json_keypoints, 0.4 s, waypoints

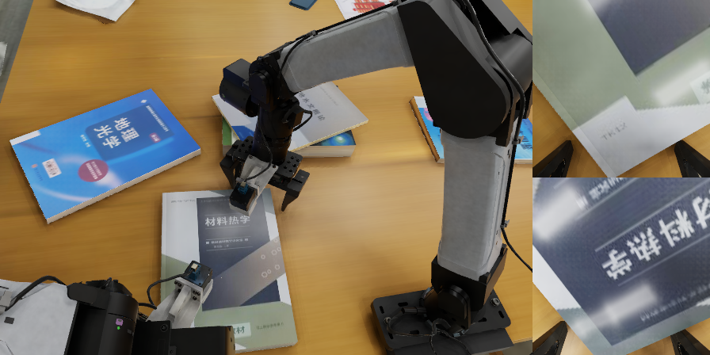R 252 -81 14, -18 11 -98, 57 82 -1, 95. L 10 79 15, 22 -16 -96, -58 -82 0, 95. Camera -112 28 567, 58 -18 -80, -18 -98 9
{"right": {"points": [273.9, -94.5, 131.6, 219.7, -128.3, 15.0, 285.1, -34.2, 13.6]}, "left": {"points": [-16.8, 98.2, 130.0, -23.0, 32.5, 14.6, 42.9, 126.3, 14.6]}}

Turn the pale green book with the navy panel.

{"right": {"points": [268.1, -85.0, 139.3, 214.5, -118.4, 22.3, 280.7, -24.8, 21.4]}, "left": {"points": [-7.6, 84.9, 136.9, -14.5, 19.2, 21.5, 51.0, 113.1, 21.0]}}
